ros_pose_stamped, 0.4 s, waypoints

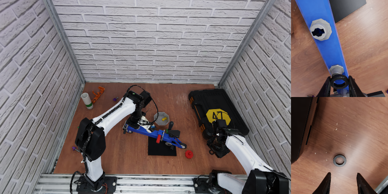R 169 -347 53, 5 -18 -98, -88 -48 5, 42. L 276 107 140, 0 0 -100, -86 51 0, 27. Camera -115 66 891, 63 -1 -78, 1 -100 2
right_pose: {position: {x: 0.1685, y: -0.3473, z: 0.0532}, orientation: {x: 0.856, y: -0.508, z: 0.066, w: 0.066}}
right_gripper: {position: 0.0417}
left_pose: {position: {x: 0.2763, y: 0.1071, z: 0.1397}, orientation: {x: 0.494, y: -0.869, z: 0.002, w: 0.001}}
left_gripper: {position: 0.0274}

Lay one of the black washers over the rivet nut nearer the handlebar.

right_pose: {position: {x: 0.1719, y: -0.3438, z: 0.0564}, orientation: {x: 0.848, y: -0.523, z: 0.073, w: 0.046}}
right_gripper: {position: 0.0424}
left_pose: {position: {x: 0.2757, y: 0.1024, z: 0.1462}, orientation: {x: 0.491, y: -0.871, z: 0.015, w: 0.001}}
left_gripper: {position: 0.0000}
